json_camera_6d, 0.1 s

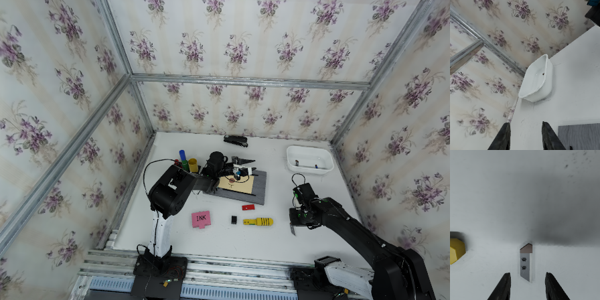R 308 301 835, 0 47 88, 100 0 0, 33. L 126 69 880, 97 -14 18, 12 99 10, 32. Camera 889, 1 -65 -76
{"right": {"position": [0.308, 0.301, 0.835], "rotation": [0.001, -0.885, 0.466, 1.000, 0.002, 0.002], "gripper": 0.033}, "left": {"position": [0.126, 0.069, 0.880], "rotation": [0.194, 0.076, -0.978, 0.123, 0.987, 0.101], "gripper": 0.032}}

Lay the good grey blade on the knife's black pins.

{"right": {"position": [0.306, 0.315, 0.832], "rotation": [-0.002, -0.860, 0.510, 1.000, 0.001, 0.006], "gripper": 0.032}, "left": {"position": [0.126, 0.069, 0.880], "rotation": [0.194, 0.076, -0.978, 0.123, 0.987, 0.101], "gripper": 0.032}}
